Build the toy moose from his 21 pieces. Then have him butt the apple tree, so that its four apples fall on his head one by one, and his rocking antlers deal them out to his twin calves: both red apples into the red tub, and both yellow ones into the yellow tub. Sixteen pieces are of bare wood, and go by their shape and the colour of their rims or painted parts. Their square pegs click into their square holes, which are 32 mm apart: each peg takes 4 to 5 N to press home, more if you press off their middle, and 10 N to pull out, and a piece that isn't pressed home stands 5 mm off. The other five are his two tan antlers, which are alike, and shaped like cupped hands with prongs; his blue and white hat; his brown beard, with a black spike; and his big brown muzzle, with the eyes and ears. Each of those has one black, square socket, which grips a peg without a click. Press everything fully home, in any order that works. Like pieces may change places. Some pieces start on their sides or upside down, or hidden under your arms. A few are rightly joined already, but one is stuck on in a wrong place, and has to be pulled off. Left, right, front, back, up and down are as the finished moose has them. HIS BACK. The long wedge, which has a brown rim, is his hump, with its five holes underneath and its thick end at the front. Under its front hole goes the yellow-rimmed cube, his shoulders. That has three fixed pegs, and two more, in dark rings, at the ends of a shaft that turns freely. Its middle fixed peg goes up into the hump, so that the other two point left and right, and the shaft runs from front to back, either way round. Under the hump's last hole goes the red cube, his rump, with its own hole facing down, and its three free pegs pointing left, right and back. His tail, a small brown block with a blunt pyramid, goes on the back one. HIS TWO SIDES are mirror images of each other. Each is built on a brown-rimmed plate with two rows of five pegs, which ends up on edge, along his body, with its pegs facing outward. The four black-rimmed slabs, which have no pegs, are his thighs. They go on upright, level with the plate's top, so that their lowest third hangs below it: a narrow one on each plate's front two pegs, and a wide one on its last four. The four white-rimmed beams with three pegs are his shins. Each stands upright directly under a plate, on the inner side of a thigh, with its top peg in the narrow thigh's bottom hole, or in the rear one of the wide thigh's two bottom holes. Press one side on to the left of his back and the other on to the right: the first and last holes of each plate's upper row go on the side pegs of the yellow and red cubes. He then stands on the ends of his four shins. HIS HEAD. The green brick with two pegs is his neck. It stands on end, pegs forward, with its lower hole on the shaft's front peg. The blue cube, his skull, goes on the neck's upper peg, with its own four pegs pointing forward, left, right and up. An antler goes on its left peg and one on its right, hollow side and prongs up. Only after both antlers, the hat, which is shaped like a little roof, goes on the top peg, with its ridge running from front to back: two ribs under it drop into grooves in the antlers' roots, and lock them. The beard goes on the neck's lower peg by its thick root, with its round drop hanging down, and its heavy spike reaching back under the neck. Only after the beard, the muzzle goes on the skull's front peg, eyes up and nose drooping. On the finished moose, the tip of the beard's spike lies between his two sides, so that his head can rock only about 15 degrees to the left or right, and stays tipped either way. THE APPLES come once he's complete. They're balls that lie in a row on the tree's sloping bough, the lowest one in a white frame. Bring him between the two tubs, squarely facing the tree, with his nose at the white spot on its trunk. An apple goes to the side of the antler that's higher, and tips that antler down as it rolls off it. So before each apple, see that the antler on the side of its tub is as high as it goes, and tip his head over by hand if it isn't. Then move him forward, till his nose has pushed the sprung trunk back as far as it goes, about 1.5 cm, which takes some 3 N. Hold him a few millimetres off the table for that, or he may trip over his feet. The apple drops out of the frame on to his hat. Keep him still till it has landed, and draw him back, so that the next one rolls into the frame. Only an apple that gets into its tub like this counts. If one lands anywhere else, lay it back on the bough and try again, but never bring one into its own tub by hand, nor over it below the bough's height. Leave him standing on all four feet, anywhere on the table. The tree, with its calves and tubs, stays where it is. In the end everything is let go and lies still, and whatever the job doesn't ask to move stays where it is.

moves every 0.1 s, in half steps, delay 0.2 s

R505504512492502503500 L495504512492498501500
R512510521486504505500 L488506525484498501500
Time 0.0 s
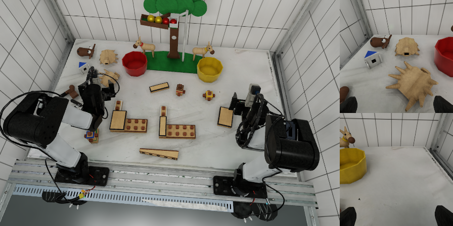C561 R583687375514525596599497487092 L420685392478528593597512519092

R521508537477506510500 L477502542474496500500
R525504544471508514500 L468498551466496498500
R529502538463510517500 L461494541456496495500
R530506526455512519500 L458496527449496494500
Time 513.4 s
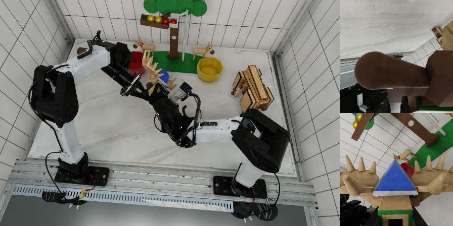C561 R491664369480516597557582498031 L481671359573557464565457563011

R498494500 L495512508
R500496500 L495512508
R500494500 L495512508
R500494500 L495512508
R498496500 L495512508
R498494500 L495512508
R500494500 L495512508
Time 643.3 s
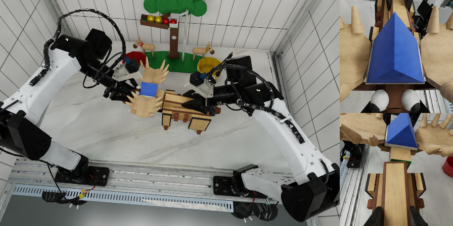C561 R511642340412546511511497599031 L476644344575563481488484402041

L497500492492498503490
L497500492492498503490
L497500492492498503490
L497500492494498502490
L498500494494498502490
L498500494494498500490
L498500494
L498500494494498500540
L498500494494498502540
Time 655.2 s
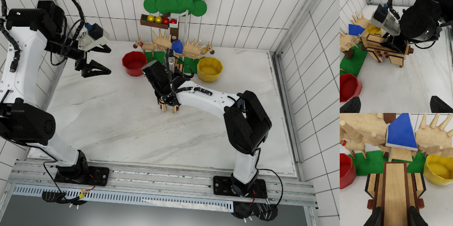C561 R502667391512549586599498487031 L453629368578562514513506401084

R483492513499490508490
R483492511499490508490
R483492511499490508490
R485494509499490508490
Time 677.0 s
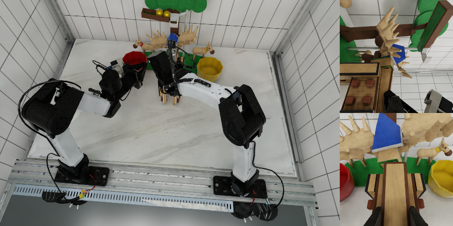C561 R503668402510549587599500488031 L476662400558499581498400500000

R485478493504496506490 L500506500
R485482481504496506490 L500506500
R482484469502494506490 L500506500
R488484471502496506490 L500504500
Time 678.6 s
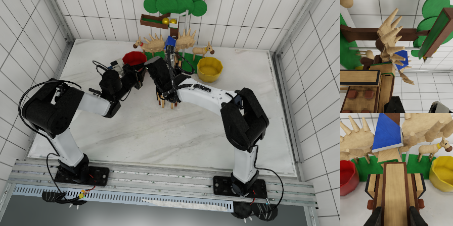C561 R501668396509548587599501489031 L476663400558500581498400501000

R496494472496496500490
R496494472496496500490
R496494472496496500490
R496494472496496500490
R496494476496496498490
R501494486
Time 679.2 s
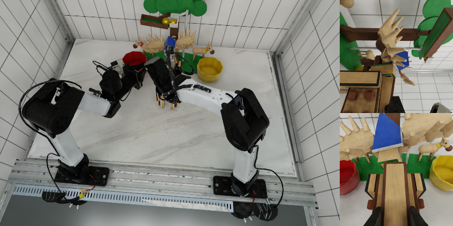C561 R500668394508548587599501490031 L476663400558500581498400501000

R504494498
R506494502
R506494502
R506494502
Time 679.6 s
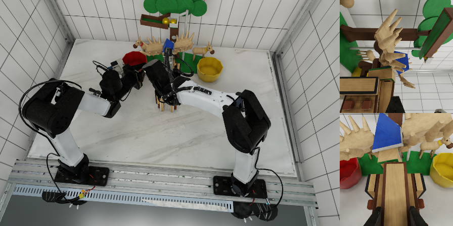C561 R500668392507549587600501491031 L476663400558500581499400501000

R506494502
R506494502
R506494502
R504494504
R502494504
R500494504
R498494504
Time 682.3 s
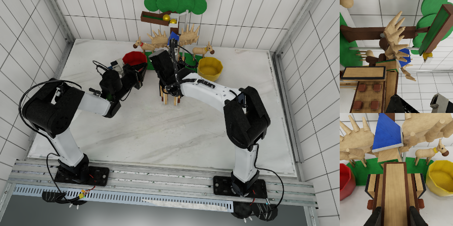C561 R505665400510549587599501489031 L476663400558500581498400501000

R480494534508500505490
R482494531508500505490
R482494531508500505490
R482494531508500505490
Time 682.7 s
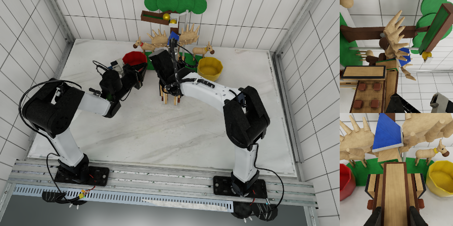C561 R504665400510549587599501489031 L476663400558500581498400501000

R482494531508500505490
R482494529508500505490
R482496531508500505490
R486496527508500505490
R488494523508500505490
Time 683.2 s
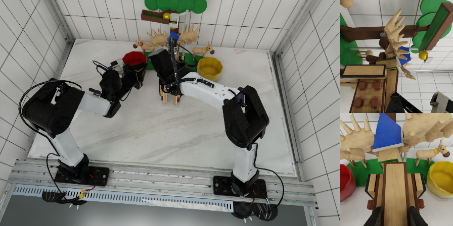C561 R504666401509549587599501489031 L476663400558500581498400501000

R488490523508500505490
R487490521509500507490
R487490521509500507490
R487490521509500507490
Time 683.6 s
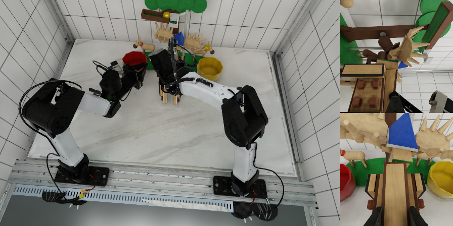C561 R504666401509549587599500489031 L476663400558500581498400501000

R487490521509500507490
R485492509506500506490
R482496497506498506490
R481498483504498504490
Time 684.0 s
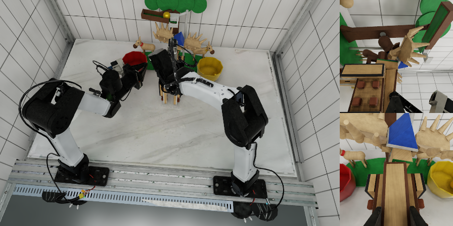C561 R504666401509549587599500489031 L476663400558500581498400500000

R482502475
R484502475
R488502469502498502490
R496498470
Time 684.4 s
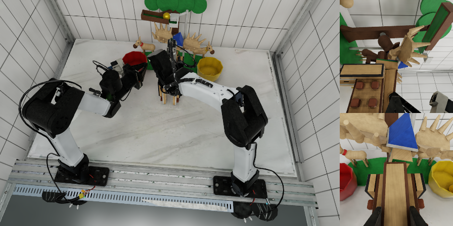C561 R502667400508549587600501490031 L476663400558500581498400500000

R500494472
R502492474
R500492472502502502490
R500494468
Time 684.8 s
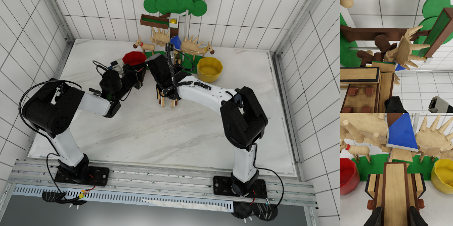C561 R501668398507549587600501491031 L476663400558500581498400500000

R499494464500500500490
R502494466
R504496472
R506496477
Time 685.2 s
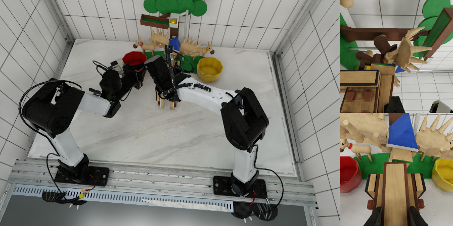C561 R499668395506549587600502492031 L476663400558500581498400500000

R511494479
R511496479
R511496481
R511496481
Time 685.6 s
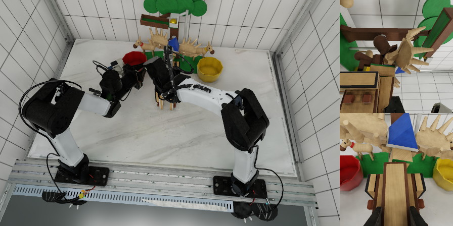C561 R499668395505549587600502493031 L476663400558500581498400500000

R511496481
R511496481
R511496481
R509496485
R507496491
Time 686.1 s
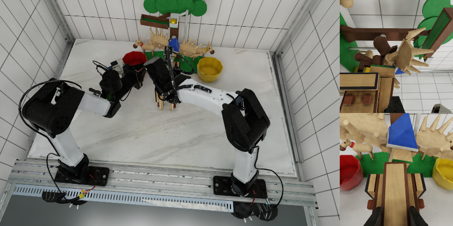C561 R500668393505550587600502493031 L476663400558500581498400500000

R506496496
R506498498
R506498498
R506498498
R506498498
R506498498
R504498498
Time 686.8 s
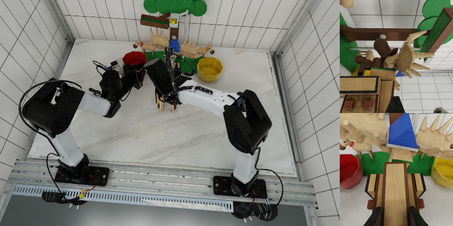C561 R500668393506550587600502492031 L476663400558500581498400500000

R504498498
R504498498
R504498498
R504498498
R504498498
R504498500
R504498500
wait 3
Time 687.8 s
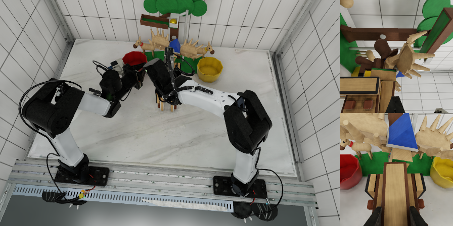C561 R500668392507549587600501492031 L476663400558500581498400500000

R501498480 L502490502505500514500
R497494460 L502480504510500527500
R494492448 L498462504520500551500
R492492448 L494444498525502566500
R498496468 L491432493530504580500
R505504486 L489440487531506590500
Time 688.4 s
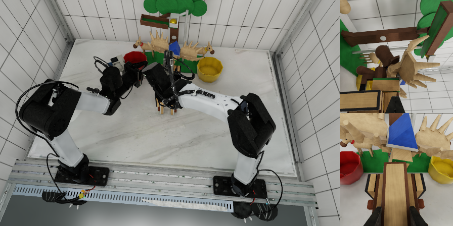C561 R498665384505549587600502493031 L476656401558503581520403490000

R510510499 L489458487527510598500
R510512501498504496490 L491474489524512603500
R508512501 L494480498522514605500
R508512503 L496480502522518605500
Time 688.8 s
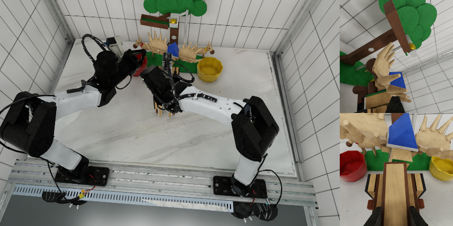C561 R498665383505549587600503493031 L477642401558513580557423471000

R506510504 L501480508524522603500
R506510504 L505482514524524603500
R506510504 L505496516519526595500
R506510504 L505514514513524589500
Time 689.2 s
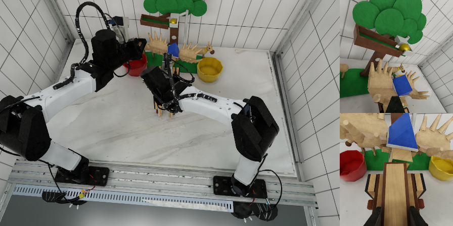C561 R499665383505549587600503493031 L479631404557524578580462453000

R506510504 L500530502505520574500
R506510504 L498530496502518558500
R506510504 L493528492499512538500
R504508502 L493524492496506524500
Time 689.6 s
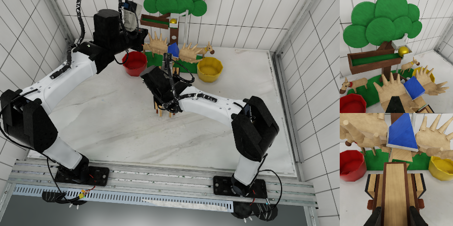C561 R499665383505549587600502493031 L480630407555536576583491444000

R502508502 L495522492495502514500
R502508502 L496516494495500508500
R500508502 L496510496
R500508502 L498508496
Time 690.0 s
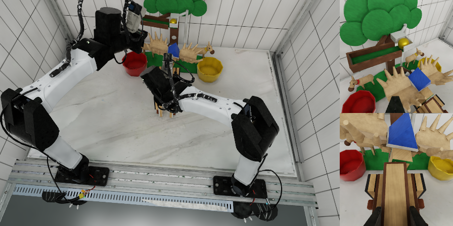C561 R499665383506549587600502492031 L480632406553541574581499442000

R500508502 L498506496
R500508502 L498506498
R500508502 L498504498
R500508502 L498504498
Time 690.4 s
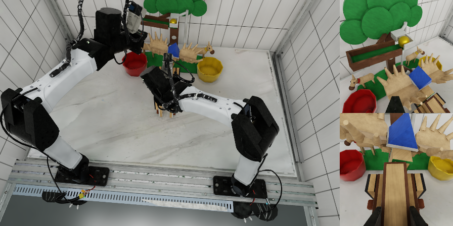C561 R499665383506549587600502492031 L480632406553541574581499442000

R500508502 L498504498
R500508502 L498504498
R500508502 L498504498
R500508502 L498504498
R500508500 L500504498
R498506500 L500504498
R498506500
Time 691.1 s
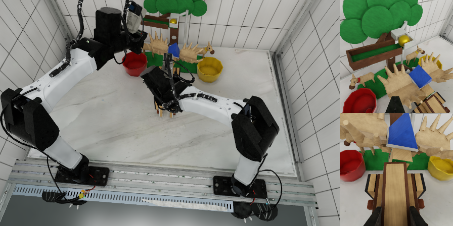C561 R499665383506549587600502492031 L480633406553543574582499442000

R498506500
R498506500
R498506500
R498506500
R498506500
R498506500
R498506500
hold
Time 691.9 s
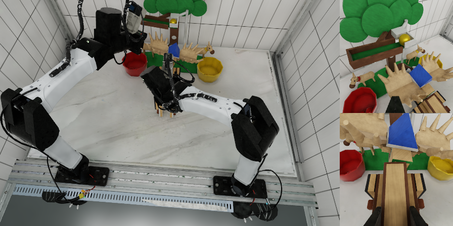C561 R499665383506549587600501492031 L479633406552543573582499442000

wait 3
L509514513
L518526529
L527538542
L532540550
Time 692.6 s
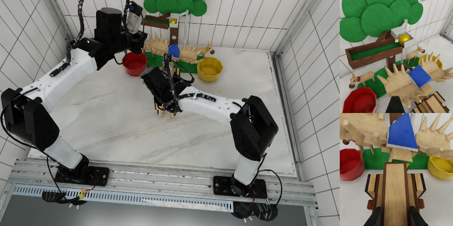C561 R499666383506549587600501492031 L480635407552544573581499442000

L521528541
L510512531508498493500
L499504520510498493500
L493512513508498493500
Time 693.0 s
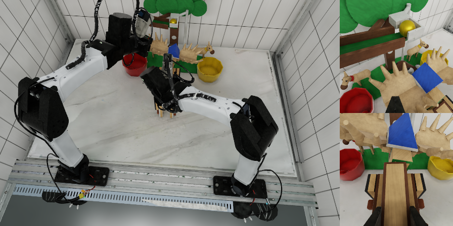C561 R499666383506549587600501492031 L484644412552547572581499442000

L486530507
L484540505
L480534505
L478530508
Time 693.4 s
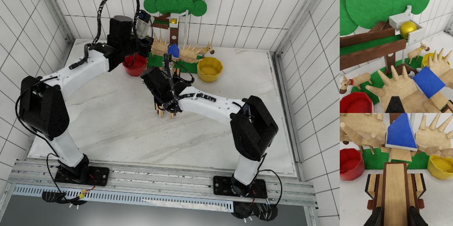C561 R499666383507549587600501492031 L484647413552544573581499442000

L482526505
L486522503
L490520503
L490518503
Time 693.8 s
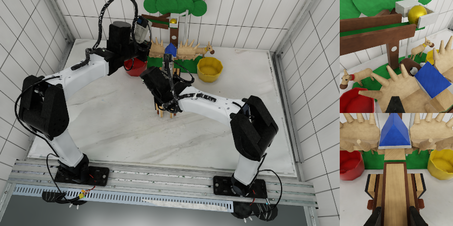C561 R499666383507549587600501492031 L482652414551544574582499443000

L490514503
L490516501
L490520501
L490520501
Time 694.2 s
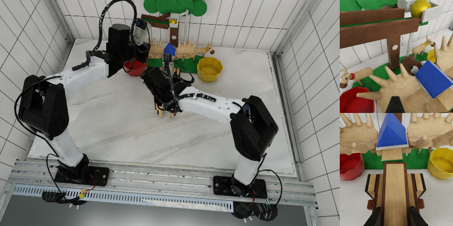C561 R499666383507549587600501492031 L481653414551543574583499444000

L490522501
L490520501
L492520501
L492518501
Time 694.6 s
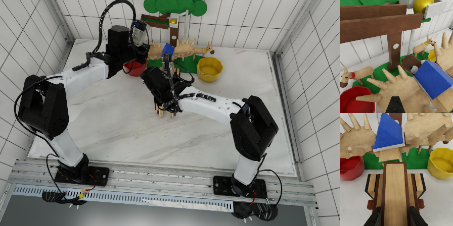C561 R499666383507549587600501492031 L480655414551543574583499444000

L494514500
L494514500
L494516498
L494516498
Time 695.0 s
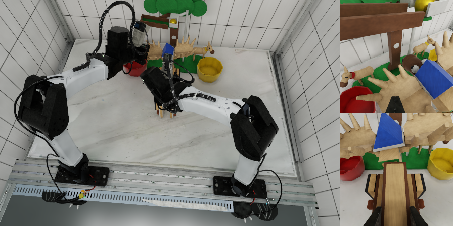C561 R499666383507549587600501492031 L480655414552542574583499444000

L494516498
L494514498
L494514498
L496512500
L498508500
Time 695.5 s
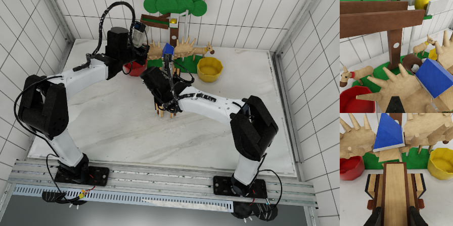C561 R499666383507549587600501492031 L479656414552543574582498443000

L498508500
L498508500
L498508500
L496508500
L498508500
L498508500
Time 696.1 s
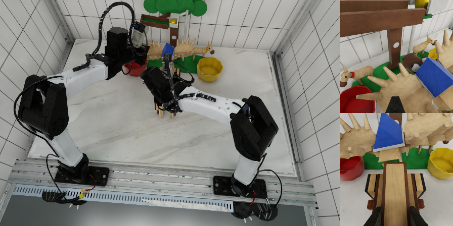C561 R499666383507549587600501492031 L479656414553542574582498443000

L500508500
L500508498
L500508498
L498508498
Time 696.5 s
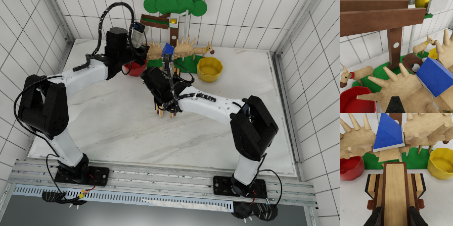C561 R499666383507549587600501492031 L479656414553542574582498443000

L498508498
L498508498
L498512498
L498516498
L500514498
L500510498
L500508498
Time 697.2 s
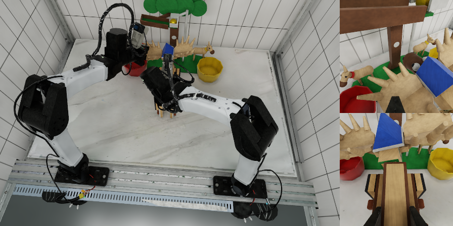C561 R499666383507549587600501492031 L479657414553542574582498443000

L502508498
L491494485
L482480471
L471464456
L464444444
L463434437
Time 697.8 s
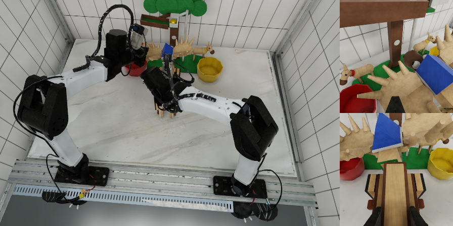C561 R499666383507549587600501492031 L477657412552543573582498443000

L465434434
L474456422
L480476415
L487490431
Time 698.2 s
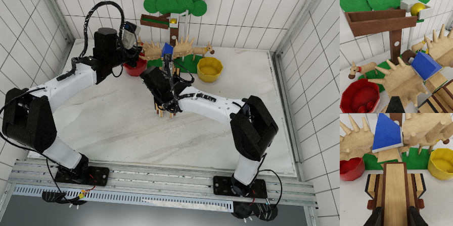C561 R499666383506549587600501492031 L472647404553541575582499443000

R503500516 L492494444
R504500532 L497492454
R504500532 L497496462
R499500538 L494490474
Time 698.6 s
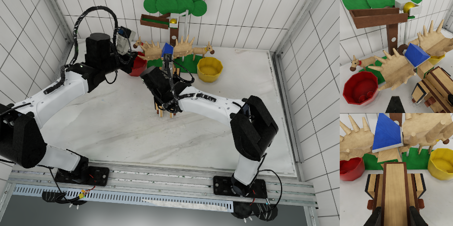C561 R500667385508549587600501490031 L470648395553543573581498442000

R491494535 L495486486
R485488535502494502490 L495488488
R480486530502492504490 L495488488
R480488526502492504490 L495488488
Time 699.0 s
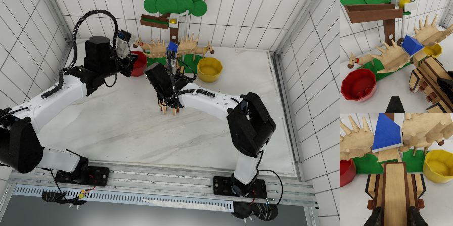C561 R503668389511549586599499488031 L470648394553543573581498442000

R482490525500492504490 L495488488
R484492527500492504490 L495488488
R484492527500492504490 L497488490
R482490523500492504490 L500492494
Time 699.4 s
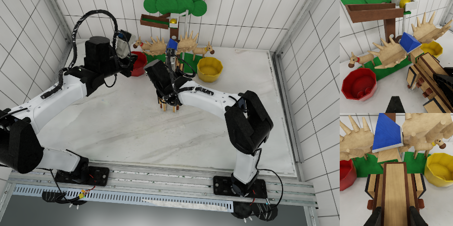C561 R503668393511548587599499488031 L470647393553543573582499442000

R481490517500492504490
R479488512500492504490
R479488510500492506490
R479488510500492504490
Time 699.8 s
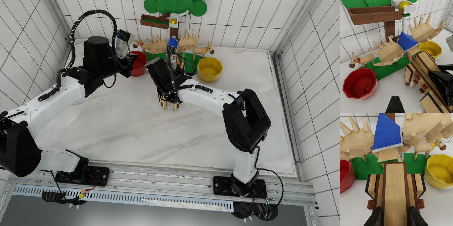C561 R503668394512548587599499488031 L470646392552543574582499442000

R480490507500492504490
R480490507500492504490
R480492507500492504490
R480492507500492504490
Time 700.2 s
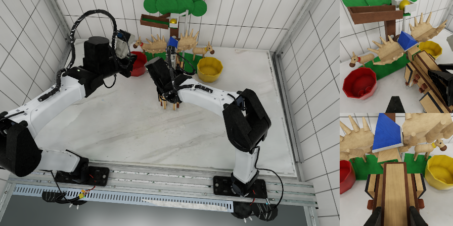C561 R503667394511548587599499488031 L470646392552543574582498443000

R480492507500492504490
R480492507500492504490
R480492507500492504490
R482492507500492504490
R486492505500494504490
R492494503
R496496502
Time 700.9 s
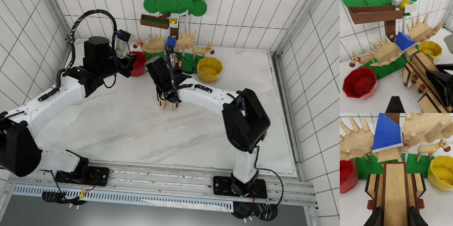C561 R501667395508548587600500491031 L470646392552543574582498443000

R498496502
R498496502
R498496502
R500496502
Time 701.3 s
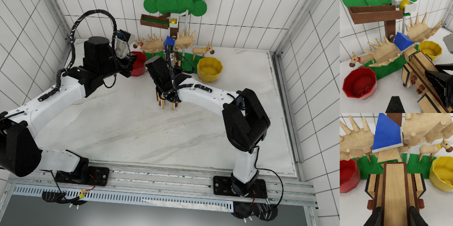C561 R501667395507549587600500491031 L470646392552543574582498443000

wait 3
R501500512
R502500524
R502498528502502502490
R504496526
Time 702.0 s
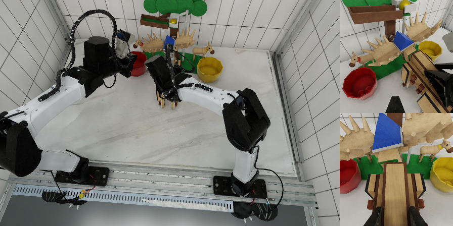C561 R501667397507549587600501491031 L470646392552543574582498443000

R503494520504502502490
R505492520
R506490524506502504490
R508486527506504506490
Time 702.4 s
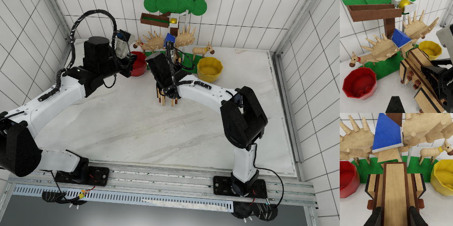C561 R501667399508548587600501491031 L470646392552543574582498443000

R508484529508504505490
R508482529508504505490
R508482523508504505490
R507480520508506505490
